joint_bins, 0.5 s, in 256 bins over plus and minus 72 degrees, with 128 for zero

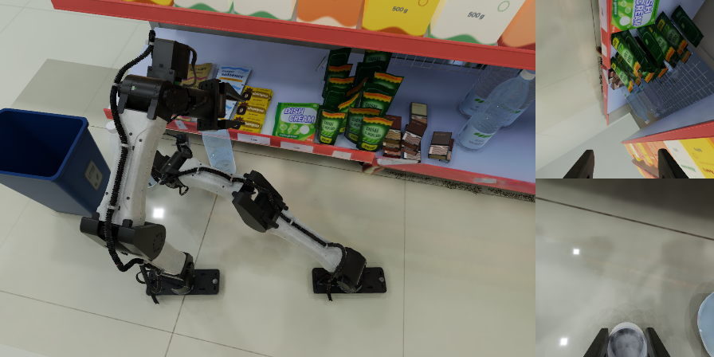R joints 62 157 144 -56 34 54, 362 244 41, 63 -1 -77, 2 -100 3, 28. L joints -14 87 112 -77 39 -101, 293 49 397, 32 -72 -61, 85 -6 53, 48. Camera -192 -19 961, 49 1 -87, -1 -100 -2

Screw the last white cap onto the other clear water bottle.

136 85 60 163 143 127 0 128 128 128 128 128 128 130
